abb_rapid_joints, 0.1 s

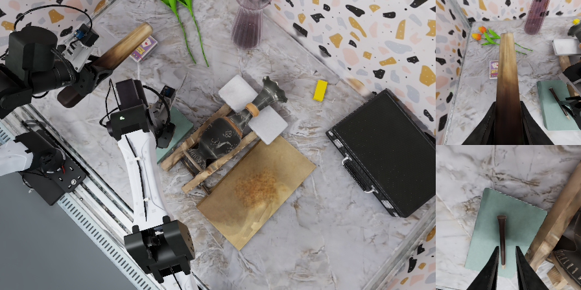R joints 62 144 132 -71 7 39, 270 136 52, 17 4 -98, 36 -93 2, 27. L joints 4 54 44 -36 2 5, 280 321 175, 70 0 -71, -1 -100 -2, 37. Camera 247 -101 872, 12 12 -99, 69 -72 0
T_ROB_R: MoveAbsJ [62.4,144.2,132.4,-70.8,6.8,39.3], vmax, fine, tool0;
T_ROB_R: g_MoveTo 26.9;
T_ROB_L: MoveAbsJ [4.0,53.6,43.6,-35.8,2.5,4.7], vmax, fine, tool0;
T_ROB_L: g_MoveTo 37.3;

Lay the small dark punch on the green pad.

T_ROB_R: MoveAbsJ [61.1,133.3,126.0,-74.1,6.8,40.6], vmax, fine, tool0;
T_ROB_R: g_MoveTo 28.0;
T_ROB_L: MoveAbsJ [-3.7,56.3,47.9,-37.8,-1.8,-1.4], vmax, fine, tool0;
T_ROB_L: g_MoveTo 0.0;
